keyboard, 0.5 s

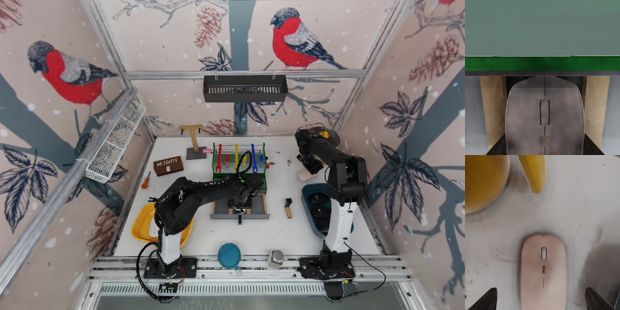R 397 773 590, 43 89 17, 40 -1 -92, 77. L 25 814 402, 0 97 22, 100 0 -2, 59. Camera 848, -1 75 66, 100 1 0

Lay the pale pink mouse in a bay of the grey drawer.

R> a1 f41 s3 L> i1 z21
